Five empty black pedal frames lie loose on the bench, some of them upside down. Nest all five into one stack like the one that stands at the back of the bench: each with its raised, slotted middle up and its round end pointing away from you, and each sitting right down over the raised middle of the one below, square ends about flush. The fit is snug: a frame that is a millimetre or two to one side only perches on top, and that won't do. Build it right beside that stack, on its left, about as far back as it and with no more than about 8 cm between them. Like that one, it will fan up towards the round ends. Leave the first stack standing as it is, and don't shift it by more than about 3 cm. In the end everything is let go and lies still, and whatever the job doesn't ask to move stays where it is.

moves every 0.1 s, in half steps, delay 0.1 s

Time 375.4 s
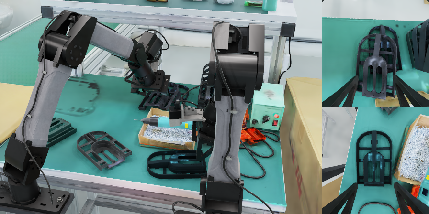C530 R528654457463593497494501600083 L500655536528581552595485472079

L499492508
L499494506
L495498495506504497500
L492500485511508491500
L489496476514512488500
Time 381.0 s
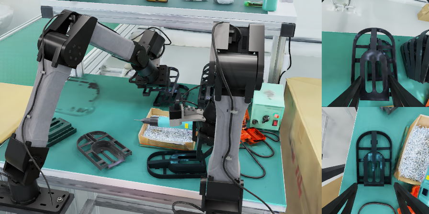C530 R528654457463593497494501600083 L502651540526572564596485478058

L487494504502488502490
L491488505504490501490
L493488505504490501490
L495488505502492500490
L498490502
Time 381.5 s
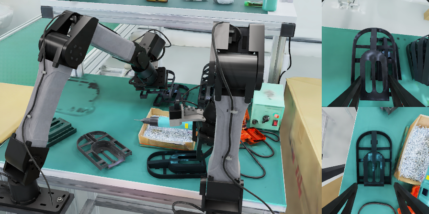C530 R528654457463593497494501600083 L500651541522573565598486483058

L500492500
hold
L501500496
hold
hold
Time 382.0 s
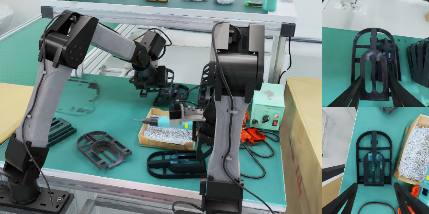C530 R528654457463593497494501600083 L500651541521573566598486484058

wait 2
L512502504
L523504509502500500490
L538508517
L545518522502498500490
L536534517
L521544507497496504490
L510544503497496504490
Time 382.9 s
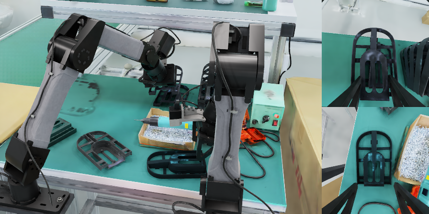C530 R528654457463593497494501600083 L508650544522570567597485483058

L506540503
L505530505
L505524507
L505518509
L505516509
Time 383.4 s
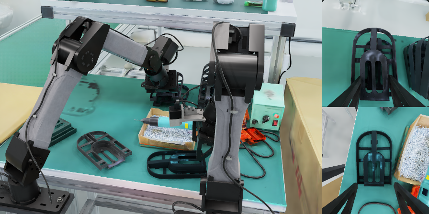C530 R528654457463593497494501600083 L509655543520572566598487484058

L505514509
L505512509
L505512509
L505510507
L503504504
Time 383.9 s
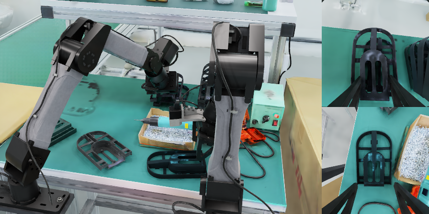C530 R528654457463593497494501600083 L509657543520572566598487485058

L503498504
L503494504
L502496502
hold
hold
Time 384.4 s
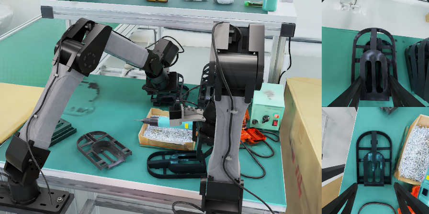C530 R528654457463593497494501600083 L509657544520571567598487485058

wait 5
L503502496
L507502493498500502490
L510502489
L510502487
L506506485
L502508488
L497512492
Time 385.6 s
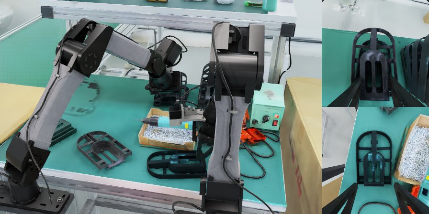C530 R528654457463593497494501600083 L512656543521570568598486484058

L495518493
L495522493496500503490
L495524491
L495526491496500503490
L493528489495502505490
L495528489495502509490
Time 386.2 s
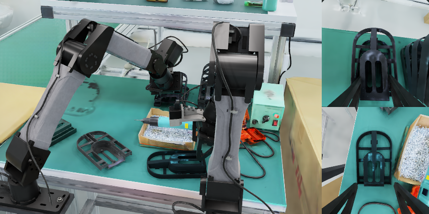C530 R528654457463593497494501600083 L512656543521570568598486485058

L497528490496504514490
L497528490496506518490
L497528490495506522490
L498528488493508525490
L496528487492508527490
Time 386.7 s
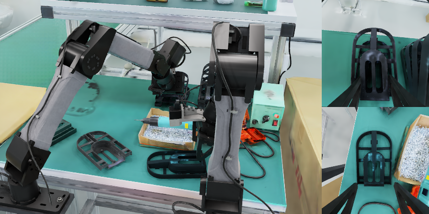C530 R528654457463593497494501600083 L514656544518570569598491484058

L492526487493508523490
L488526484491506519490
L486524486492506513490
L486524486492504513490
L486524486492504511490
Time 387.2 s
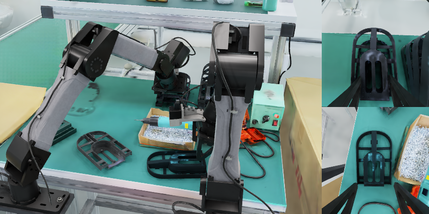C530 R528654457463593497494501600083 L515657544515571569598496482058

L486524486492504511490
L486522486492502511490
L486522486493502509490
L485522488493500507490
L485520488493500507490
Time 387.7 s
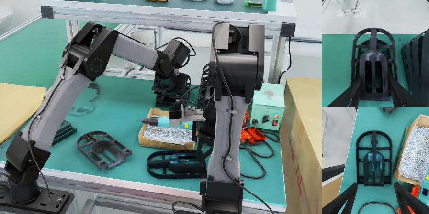C530 R528654457463593497494501600083 L515657543515571569598498480058

L485520488493500507490
L487520490493498505490
L487518490493498505490
L489518490493498505490
L489516492494498503490
L489518492494498503490
L491516491494500503490
L491516491494500503490
L493506493496500503490
L497494496
L498482498
L500468500498500502490
L505458507
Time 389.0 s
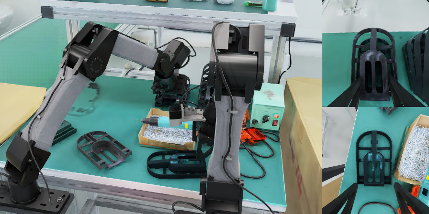C530 R528654457463593497494501600083 L513658541512574566598502480058

L521434523511500489490
L523432527514500488490
L526430530516500484490
L528430532516500484490
L530432532519500482490
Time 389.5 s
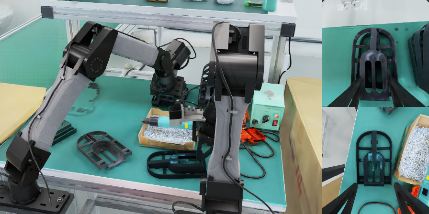C530 R528654457463593497494501600083 L511659539509578562598505480058

L530432532519500482490
L532432533519500482490
L532432533519500482490
L532432534519500482490
L530436534519500482490
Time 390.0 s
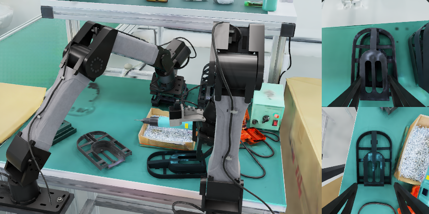C530 R528654457463593497494501600083 L511657540509578562598505480058

L526446530518500484490
L521458521514502486490
L518466517512502487490
L513472512509500491490
L509476507507500493490
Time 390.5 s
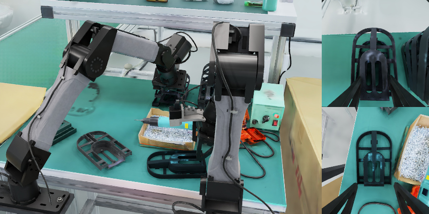C530 R528654457463593497494501600083 L514653543513574566598501480058

L505480505505500495490
L502484502
L500486500
L500488498
L499490496
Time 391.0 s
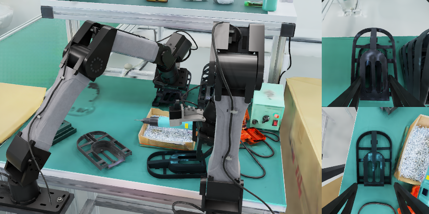C530 R528654457463593497494501600083 L515652544514572568598500480058

L498494498
hold
L499508496
L499510496
L497510496
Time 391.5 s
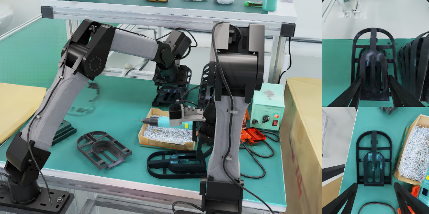C530 R528654457463593497494501600083 L515650544515571569598499480058

L496510497
L497510496
L499510496
L499508496
L498506498
L498504500
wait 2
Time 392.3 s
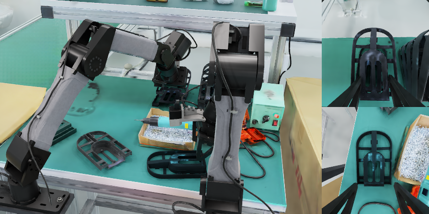C530 R528654457463593497494501600083 L515651543514572568598500480058

hold
L486506500497500494490
L470510500496500487490
L451512502495498479490
L444502509496496471490
L474492517501496474490
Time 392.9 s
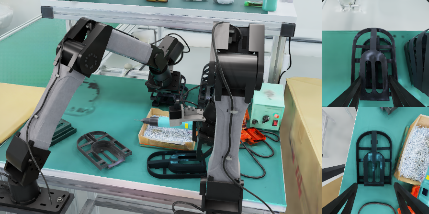C530 R528654457463593497494501600083 L508656541516575564598496481058

L506490519507500479490
L528494514508502485490
L532508502505504491490
L527518497501502494490
L521524497
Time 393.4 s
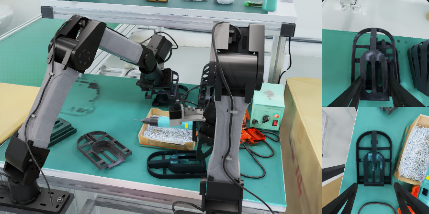C530 R528654457463593497494501600083 L505654544520572566598488483058

L516526498
L512526498
L512526498
L512526498
L512528498
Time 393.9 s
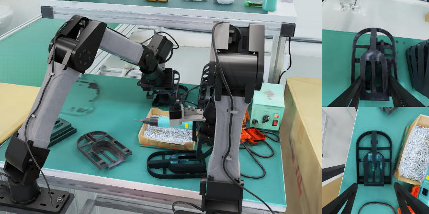C530 R528654457463593497494501600083 L506654544521571567598487484058

L510528497
L508528497
L503526496
L500514498
hold
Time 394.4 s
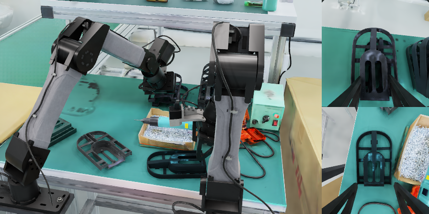C530 R528654457463593497494501600083 L507657544522572566598486483058

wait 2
L504498499
L509498493
L511498489
L511498489
L509498491
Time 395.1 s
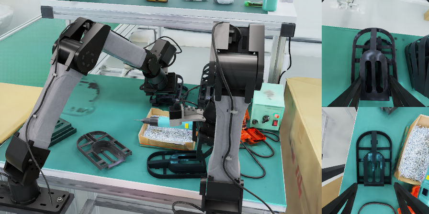C530 R528654457463593497494501600083 L509657542523572565597486482058

L505498493
L503498494
L501498494
L498504498
L496508503
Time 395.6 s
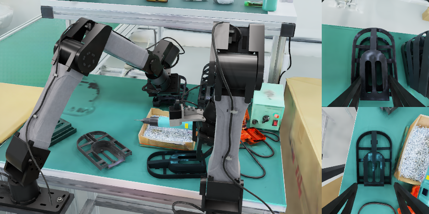C530 R528654457463593497494501600083 L511657541524572565597485481058

L494512503
L494516503
L492516501501498506490
L492520501501498506490
L492520499502500512490
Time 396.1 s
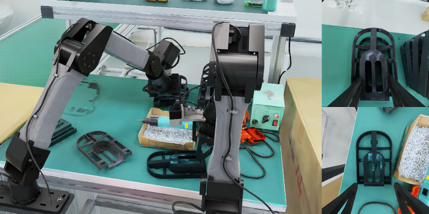C530 R528654457463593497494501600083 L512658541524572565597484481058

L492520499502500516490
L494520499501502520490
L496518499501504524490
L496518499501506526490
L496518499498506528490
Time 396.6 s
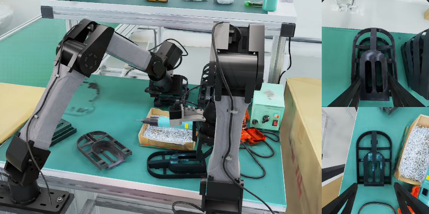C530 R528654457463593497494501600083 L513658541521571567597490480058

L492516499497504524490
L490514499497502520490
L486514496498502516490
L486512496498502516490
L486512496496500516490
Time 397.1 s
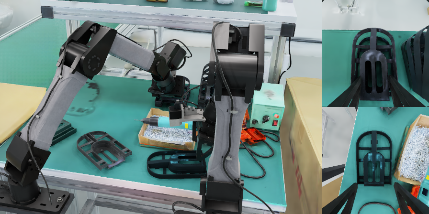C530 R528654457463593497494501600083 L513659542519572567598494479058

L486512496496500516490
L486512496496500514490
L486510496497500510490
L488508498499500506490
L490504501
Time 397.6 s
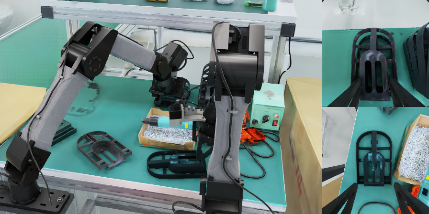C530 R528654457463593497494501600083 L513660541516573566597499477058

L490504501
L492504501
L494504499
L494504499
L496504499
L496502499
L496502497
L496504497
L496502497
R496512499 L498504498498498500527
R492526497 L498504498498498500527
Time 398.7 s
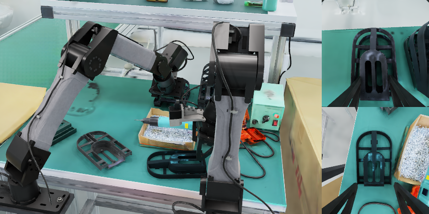C530 R528654457463593497494501600083 L513660541515574566597500477062

R489538494 L501492496498500500518
R488544496 L503482492
R488540502 L500456482
R485538504502502502500 L496428469
R487532504 L441424456488508500500
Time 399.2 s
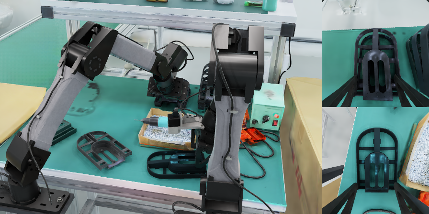C530 R527660455463593497493501600083 L511660540513574566598503478084

R489528505 L392420449484516502500
R489520507 L361420453480524501500
R489516505 L343426469480528499500
R488514500 L350442462478532499500
R488514498 L363456441476538501500
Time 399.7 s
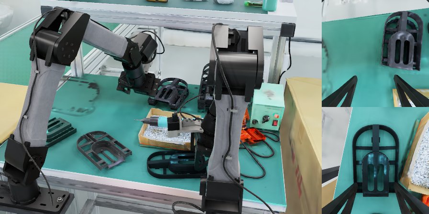C530 R527661456463593498494499600083 L479653532508584553596507474084

R488514498 L377462421474540499500
R490512501 L382460414476542499500
R492510501 L388458404478540497500
R494504501 L384460400480538495500
R496502499 L385462394480538495500
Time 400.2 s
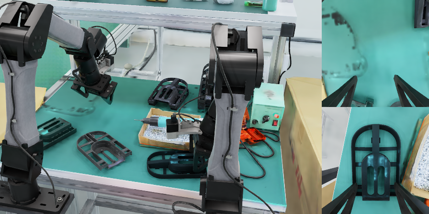C530 R526663455463593497494501600083 L450652518509592537592507461084

L388466390480538495500
L397478393480538495500
L403492396480536495500
L450512425487532492500
L490524454495526489500
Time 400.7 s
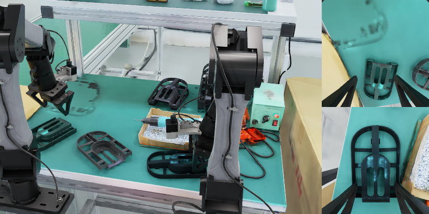C530 R526663455462592497495501600083 L419653498507598521586504450084

L522510483502522486500
L528492502506516485500
L526478518512510485500
L524478517512508487500
L524478515510506487500
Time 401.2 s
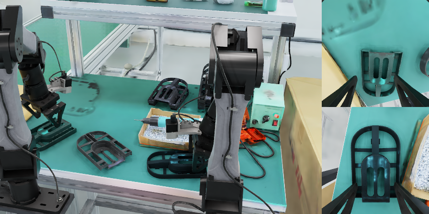C530 R526663455462592497495501600083 L419657494509598516583502444084

L522478513510506487500
L520480513508504487500
L517480512507504491500
L511482511507502493500
L505482511506500497500
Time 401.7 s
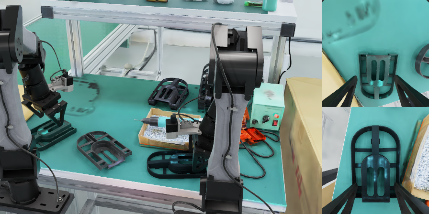C530 R526663455462592497495501600083 L421656494514597517581498442084

L501486508
L499490508
L497496504
hold
hold
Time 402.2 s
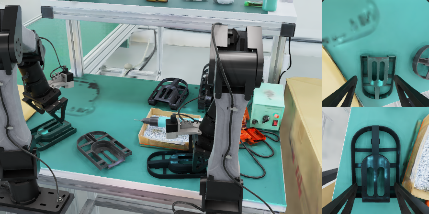C530 R526663455462592497495501600083 L422654496515597520581499442084

hold
R500500500500500498462
R500500500500500498462
R500500500500500500480
R500500500500500500487
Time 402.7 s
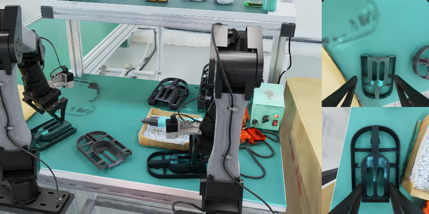C530 R526663455462592497495501600058 L422654496515597520581499442084

R500500500500500500487
R500500500500500500487
R498470498
R499442496
R490388497500504500490
R483336504502506498490
R447346533502522498490
R413382549496538499490
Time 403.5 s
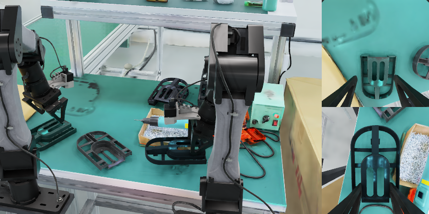C530 R524649458462593501495497600058 L422654496515597520581499442084

R385430563488552500490
R380450585488566500490
R382460609492576499490
R384462632500582498490
R385470650508590499490
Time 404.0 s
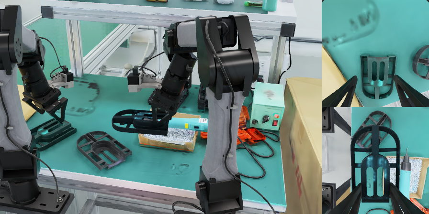C530 R499638469464593502518505598058 L422654496515597520581499442084

R386478662512594500490
R397502668514600500490
R408520675516606500490
R422544673518608500490
R432558675518610500490
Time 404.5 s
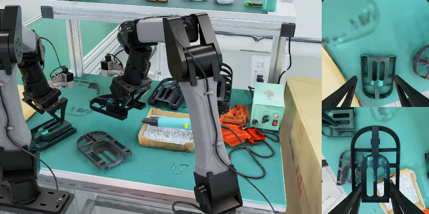C530 R476643494474595515564505577058 L422654496515597520581499442084

R455568641520588501490
R473574609522566501490
R493552570522542503490
R494530560524526503490
R498518548522516503490
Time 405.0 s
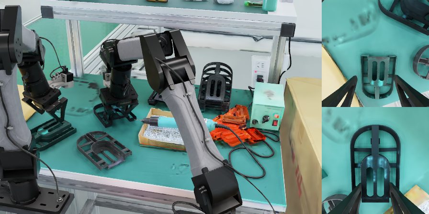C530 R468661510485596525590503544058 L422654496515597520581500442084

R501518540518512500490
R501514534514510498490
R504510531512508498490
R504508529512508498490
R504508529512508498490
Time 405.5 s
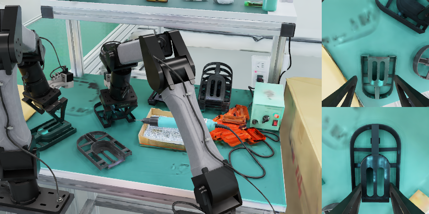C530 R468662511484595528590503543058 L422654496515597520581500442084

R504508527510506497490
R504506527510506497490
R505504523508506497490
R504502517506504497490
R502500512504504499490
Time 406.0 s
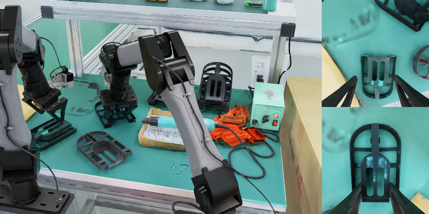C530 R468663513485594531591501541058 L422654496515597520581500442084

R503500510
R503500510
R503498510
R503500510
R501500510
R501498508
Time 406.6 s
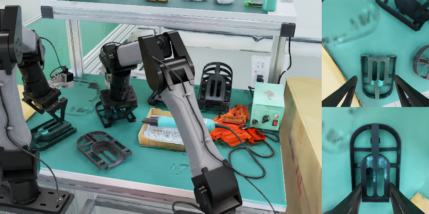C530 R468663514486594532592500540058 L422654496515597520581500442084

R499500506
hold
hold
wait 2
R500500502502498500526 L504514501500502500500
R500500502502498500526 L506526499500504498500
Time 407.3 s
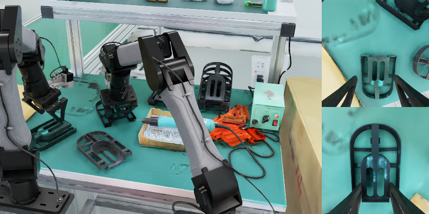C530 R468663515487593533592499539065 L422654496515597520581500442084

R498490498500498500519 L506538497
R497482490 L509552493498506498500
R500456486494496501500 L511554489496508497500
R500432482494496503500 L513548492498508498500
R490412436496490503500 L513536496501508496500
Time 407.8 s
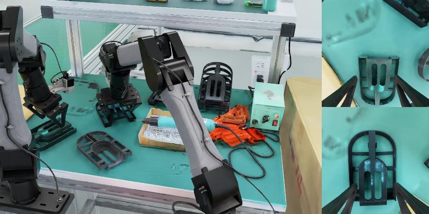C530 R468662517488592536592497538083 L422659496515597520581499442084

R480404390496484503500 L513532496501508496500
R473400341497476506471 L511526493501508496500
R457388325503470510471 L511522491499508496500
R475402323508470515485 L511520489499508496500
R498424334510474517500 L511518489499508496500
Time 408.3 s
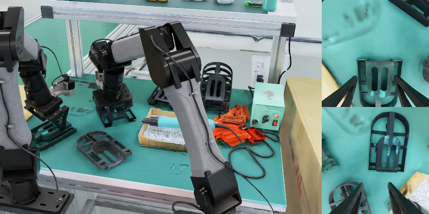C530 R465653495486594533587496549056 L422661496515597521581500441084

R533454341508476515500 L511518489499508496500
R546466351510478515500 L512518487497508496500
R549474359510478517500 L511516489497506496500
R550476365512476518500 L511508495
R534476398510478517500 L508504499
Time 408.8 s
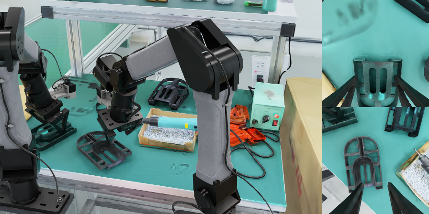C530 R476652464480592533581497558055 L422663495516597519580499439084

R522476422508482515500 L506500501
R504476456506484513500
R496480469503486510500
R493480477501488508500
R493480477501488508500
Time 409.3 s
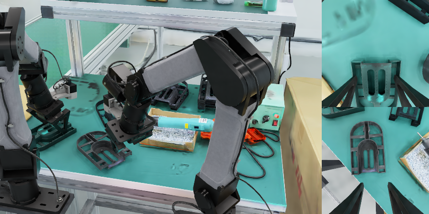C530 R480651455475590536579498561055 L423663495517597520579498438084

R495482477501488508500
R495482477501488508500
R495482479499490506500
R494488483497492506500
R496496485496494503500
